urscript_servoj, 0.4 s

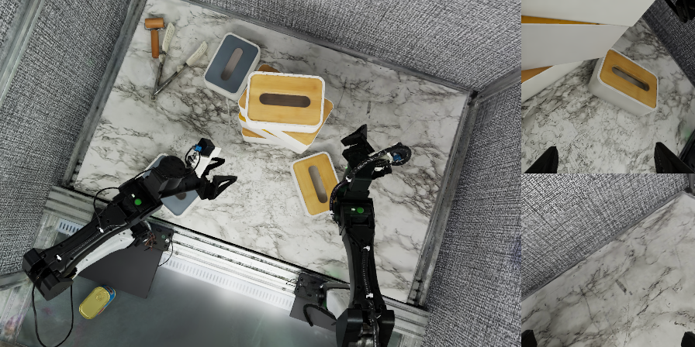R joints 16 84 58 -3 25 41, 440 -253 219, 87 -20 -45, -40 -82 -41, 93. L joints -31 56 42 -17 19 -22, 245 89 221, 51 -70 -49, -52 -71 47, 65. Camera 167 -29 1199, 10 3 -99, 31 -95 0
servoj([0.2877, 1.4732, 1.0118, -0.0540, 0.4358, 0.7197]) # right
rq_move(2) # right
servoj([-0.5446, 0.9698, 0.7327, -0.3042, 0.3350, -0.3755]) # left
rq_move(78) # left

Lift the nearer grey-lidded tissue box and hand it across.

servoj([0.3238, 1.4576, 0.9256, 0.1322, 0.5467, 0.8444]) # right
rq_move(0) # right
servoj([-0.4478, 1.0190, 0.7960, -0.5299, 0.5045, 0.0793]) # left
rq_move(81) # left
